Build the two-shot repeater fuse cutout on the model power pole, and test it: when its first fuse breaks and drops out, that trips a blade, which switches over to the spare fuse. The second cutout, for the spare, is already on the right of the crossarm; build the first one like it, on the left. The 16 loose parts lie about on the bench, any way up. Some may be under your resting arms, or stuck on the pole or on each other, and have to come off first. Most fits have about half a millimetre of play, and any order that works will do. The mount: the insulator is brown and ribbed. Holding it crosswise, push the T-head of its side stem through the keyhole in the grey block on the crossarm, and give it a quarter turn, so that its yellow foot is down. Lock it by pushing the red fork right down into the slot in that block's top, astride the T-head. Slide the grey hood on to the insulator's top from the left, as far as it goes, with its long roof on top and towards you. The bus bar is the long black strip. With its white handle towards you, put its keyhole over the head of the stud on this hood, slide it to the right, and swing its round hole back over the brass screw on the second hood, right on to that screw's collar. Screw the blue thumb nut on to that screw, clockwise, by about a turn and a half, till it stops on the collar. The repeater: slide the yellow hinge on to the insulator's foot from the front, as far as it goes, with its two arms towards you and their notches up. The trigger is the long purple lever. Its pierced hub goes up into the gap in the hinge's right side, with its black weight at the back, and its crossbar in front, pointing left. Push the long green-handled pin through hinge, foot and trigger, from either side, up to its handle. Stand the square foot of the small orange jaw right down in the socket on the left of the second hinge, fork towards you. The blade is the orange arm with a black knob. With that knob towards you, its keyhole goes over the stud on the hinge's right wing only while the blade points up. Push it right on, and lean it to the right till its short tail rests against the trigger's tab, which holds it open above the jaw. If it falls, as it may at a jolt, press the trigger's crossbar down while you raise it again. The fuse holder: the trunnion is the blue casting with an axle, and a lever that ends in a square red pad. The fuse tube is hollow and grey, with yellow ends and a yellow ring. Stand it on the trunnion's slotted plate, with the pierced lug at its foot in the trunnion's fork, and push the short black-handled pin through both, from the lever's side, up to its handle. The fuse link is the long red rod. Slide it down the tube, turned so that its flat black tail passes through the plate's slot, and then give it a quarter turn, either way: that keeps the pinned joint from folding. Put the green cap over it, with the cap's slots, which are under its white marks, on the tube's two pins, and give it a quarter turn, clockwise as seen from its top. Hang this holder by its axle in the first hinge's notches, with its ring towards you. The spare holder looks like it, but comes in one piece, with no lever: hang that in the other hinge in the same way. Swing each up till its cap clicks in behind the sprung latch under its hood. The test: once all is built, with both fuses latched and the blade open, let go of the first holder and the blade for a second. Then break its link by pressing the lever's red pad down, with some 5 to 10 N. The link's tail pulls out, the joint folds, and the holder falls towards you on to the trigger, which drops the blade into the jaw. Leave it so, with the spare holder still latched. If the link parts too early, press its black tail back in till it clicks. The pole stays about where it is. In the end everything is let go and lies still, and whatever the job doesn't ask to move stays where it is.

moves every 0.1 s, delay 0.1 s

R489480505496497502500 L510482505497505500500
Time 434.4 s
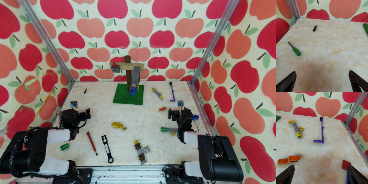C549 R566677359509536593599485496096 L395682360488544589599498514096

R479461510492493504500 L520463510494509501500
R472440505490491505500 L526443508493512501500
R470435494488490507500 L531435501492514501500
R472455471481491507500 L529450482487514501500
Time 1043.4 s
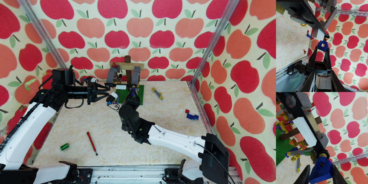C549 R489617346501502600549413501039 L462607339590532530526406521029

R506502502502504512500
R504502502502503507504
R503501502501502505504
R503501502501502504500
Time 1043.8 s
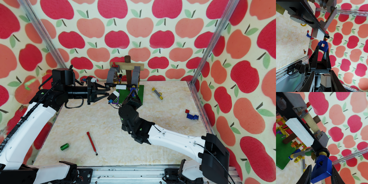C549 R489617346502502600556417500033 L462607339590532530526406521029

R503502502501502503504
R503502502
R503502502501502501504
R503502502
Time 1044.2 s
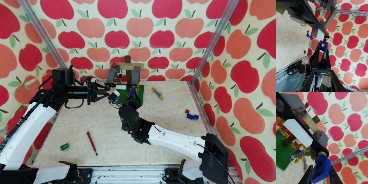C549 R489617346503501600558418500029 L462607339590532530526406521029

R502502502
R502503502501501500504
R502503502
R502503502
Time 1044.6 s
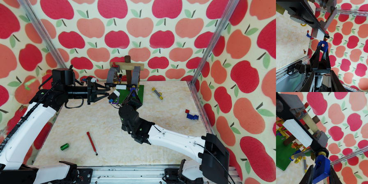C549 R490617346503501600558419499024 L462607339590532530526406521029

R503503502500501500504
R503503502
R502501502501501501504
R502500502
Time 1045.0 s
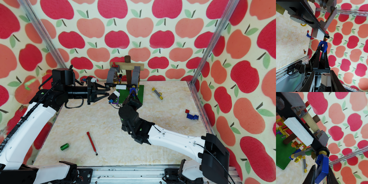C549 R490618345503502600557418500020 L462607339590532530526406521029

R502500502501501501504
R502500502
R502501502501501501504
R502500502501501501504
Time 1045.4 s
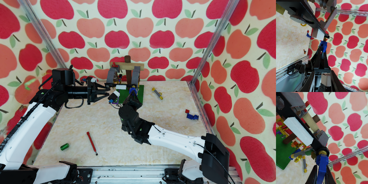C549 R490618345503502600557418500013 L462607339590532530526406521029

R502500502501501502504
R502500502
R502500502
R502500502501501502490
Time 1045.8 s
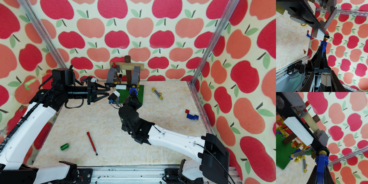C549 R490618345503502600557418499011 L462607339590532530526406521029

R502500502
R500502502500500501490
R500502502500500501491
R500502502500500501491
R500502502
R500502502
R500502502
R500502502
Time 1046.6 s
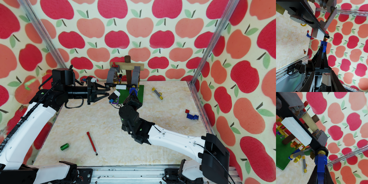C549 R490617345504501600558418499010 L462607339590532530526406521029

R500502502
R500502502
R500502502
R500502502
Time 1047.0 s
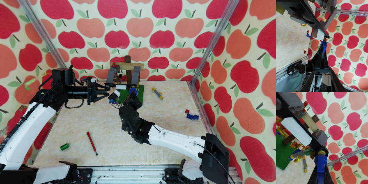C549 R490617346504501600558419499010 L462607339590532530526406521029

R500502502
R500502502
R500501502
R500502502
R500501501
R499501500499503502491
R498501499498505504491
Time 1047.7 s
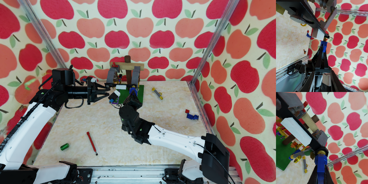C549 R490617346504501600559419498010 L462607339590532530526406521029

R498501499496508506491
R498500498495510506491
R499501498496508505491
R501501499497505504491
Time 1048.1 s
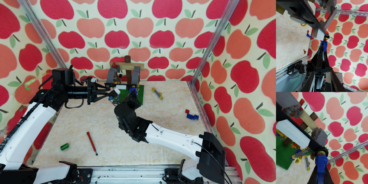C549 R490617346512504599565424496010 L462607339590532530526406521029

R501501500498502503491
R501501500499502502491
hold
hold
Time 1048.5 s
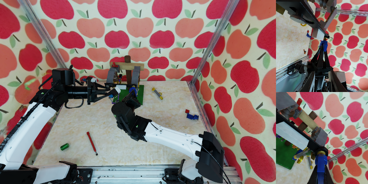C549 R490617346512505599569428495010 L462607339590532530526406521029

R501501500499502497491
R501501500498502497491
R501501501499502505491
R502501502500502514491
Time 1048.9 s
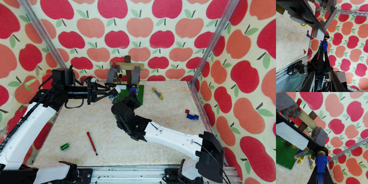C549 R490617346512506599570428496010 L462607339590532530526406521029

R502501502501502521491
R502501501501501524491
R503501501502501525491
R503501501502501526491
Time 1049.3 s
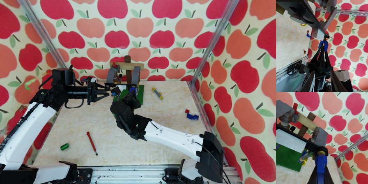C549 R489617346512507599584446493010 L462607339590532530526406521029

R503501501501500526491
R503501501501499527491
R503502501501499527491
R502502501501499527491
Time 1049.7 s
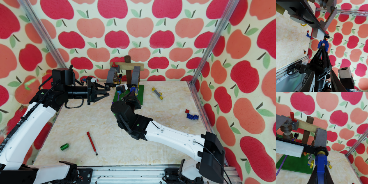C549 R489617346511508599596472492010 L462607339590532530526406521029

R502502501501499527491
R502502501502499527491
R502502501502499527491
R502502501502499528491
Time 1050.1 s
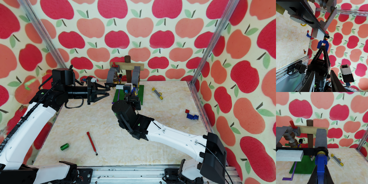C549 R489616346509508599600499492010 L462607339590532530526406521029

R502502501502499528491
R502502501502499528491
R502502501501499520491
R501502501500499512491
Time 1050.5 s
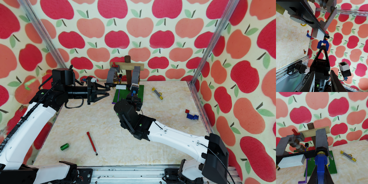C549 R489616347506508599596525492010 L462607339590532530526406521029

R501502501500499505491
R501502501
R501502501
R501502501
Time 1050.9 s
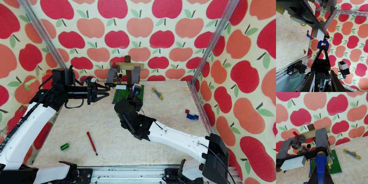C549 R490616347506508599595530491010 L462607339590532530526406521029

R501502501
R501502501
R501502501
R501502501
R501502501
R501502501
R501502501
R501502501500498508491
R501501500501498516491
R501501500502498523491
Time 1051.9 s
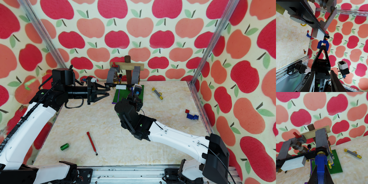C549 R490616347506508600593536492010 L462607339590532530526406521029

R501501500502498526491
R501501500502499527491
R501501500502499527491
R501501500502499527491
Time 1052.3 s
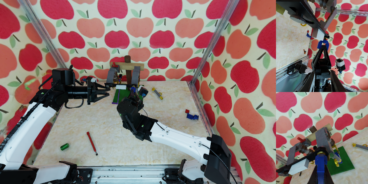C549 R490616347503506600580559493010 L462607339590532530526406521029

R501501500502499528491
R501501500502499528491
R501501500503499528491
R500501500503498528491
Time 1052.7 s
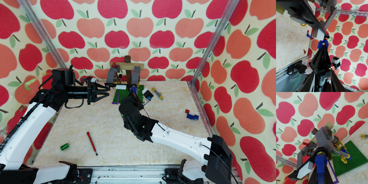C549 R490616347502505600560580495010 L462607339590532530526406521029

R500501500503498527491
R500501500502498527491
R500501500502498527491
R500501500502498527491
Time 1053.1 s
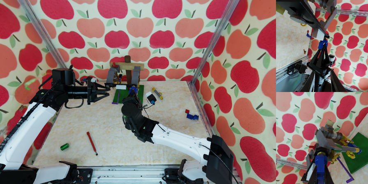C549 R490616347501502600538592497010 L462607339590532530526406521029

R500501500502498527491
R500501500502498527491
R499501500502498527491
R500501500503499527491
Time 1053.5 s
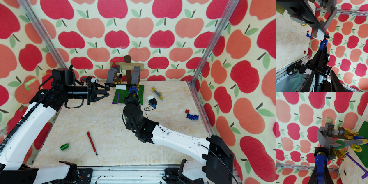C549 R490616347500500600511599500010 L462607339590532530526406521029

R500501500503499527491
R500501500503499527491
R500501500502500527491
R499501499502500527491
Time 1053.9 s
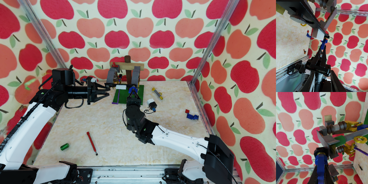C549 R490616347499497600480598502010 L462607339590532530526406521029

R498501499502499528491
R498501499502500520491
R498500499501500512491
R498500499501500505491
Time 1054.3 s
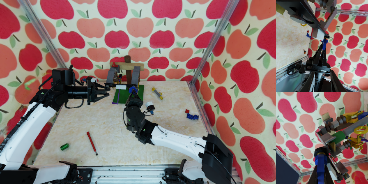C549 R490616347500496600459591503010 L462607339590532530526406521029

R498500499
R498500498
R498500498
R498500499
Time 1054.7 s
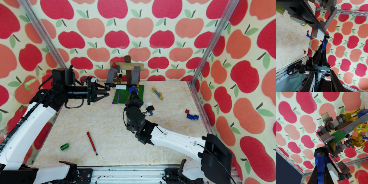C549 R490616347500496600456590504010 L462607339590532530526406521029

R498500499
R498500498
R498500498
R498500498
R498500499
R498500498
R498500498500500498540
R498500499500500498540
R498499498500500498535
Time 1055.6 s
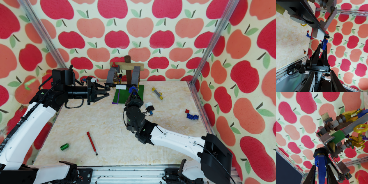C549 R491617348501496600457590504047 L462607339590532530526406521029

R497495495501499499508
R497493493
R497493493
R497493493
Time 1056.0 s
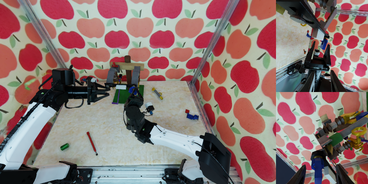C549 R491618349501497600457590503055 L462607339590532530526406521029

R497493493
R498493496500501501500
R500493500499504501500
R502493502499506501500
R502492504498509502500
R502492505498511503500
R502492503498509503500
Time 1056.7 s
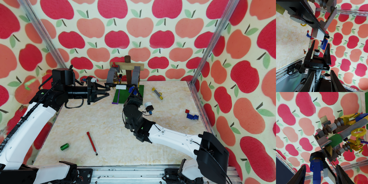C549 R490618350506499600457590504055 L462607339590532530526406521029

R503493500499506502500
R503494498500504502500
R502493497501503502500
R501492497501502502500
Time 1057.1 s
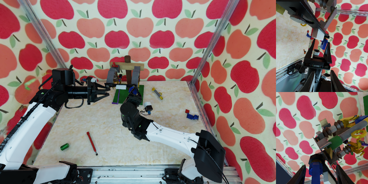C549 R490618351510501600457590504055 L462607339590532530526406521029

R501492497
R501492497
R501492497
R500492497
R500492497
R501492498
R501492498
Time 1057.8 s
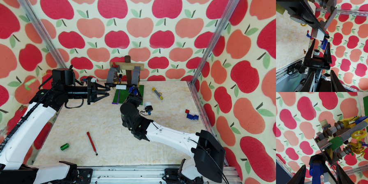C549 R491618351510501599457590504055 L462607339590532530526406521029

R501492498
R500492498499501479500
R501492498496501457500
R501492498494501438500
R501492498493501428500
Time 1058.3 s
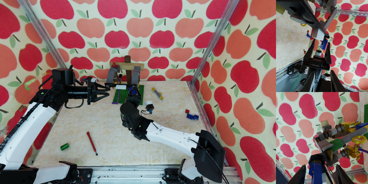C549 R491619351510500599485599501055 L462607339590532530526406521029

R500491498493501423500
R500490498493501420500
R500491498493501419500
R500492498492500418500
